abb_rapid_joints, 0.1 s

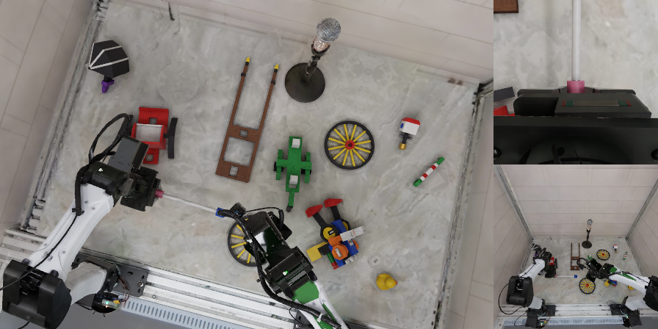R joints 49 84 59 -40 0 -12, 225 -47 121, 28 31 -91, -86 50 -10, 33. L joints -7 86 56 -58 16 -96, 243 229 86, -1 -28 -96, -100 4 0, 19. Camera 236 -15 1139, 13 3 -99, 24 -97 0
T_ROB_R: MoveAbsJ [48.9,83.7,58.8,-40.3,0.4,-11.9], vmax, fine, tool0;
T_ROB_R: g_MoveTo 32.7;
T_ROB_L: MoveAbsJ [-6.7,85.8,55.8,-58.3,15.9,-95.5], vmax, fine, tool0;
T_ROB_L: g_MoveTo 19.3;

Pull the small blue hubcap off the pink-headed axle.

T_ROB_R: MoveAbsJ [41.8,81.8,44.7,-10.3,-25.7,-18.4], vmax, fine, tool0;
T_ROB_R: g_MoveTo 35.4;
T_ROB_L: MoveAbsJ [-1.1,81.9,53.3,-59.7,14.7,-92.8], vmax, fine, tool0;
T_ROB_L: g_MoveTo 6.4;
